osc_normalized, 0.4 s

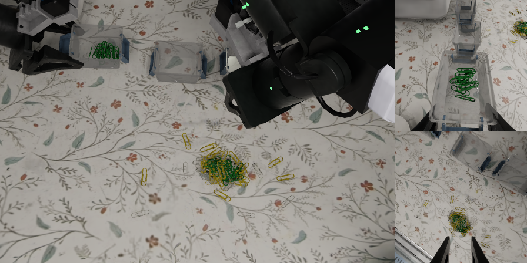R 257 -80 152, 20 32 -93, 52 -83 -18, 25. L 387 158 58, 3 -81 -58, -100 -3 -1, 56. Camera 3 3 704, 36 -5 -93, -1 -100 5

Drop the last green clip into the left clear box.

[-0.017, -0.554, -0.050, -0.163, -0.024, -0.156, 0.44, -0.009, -0.003, -0.137, 0.000, -0.001, 0.004, 0.69]
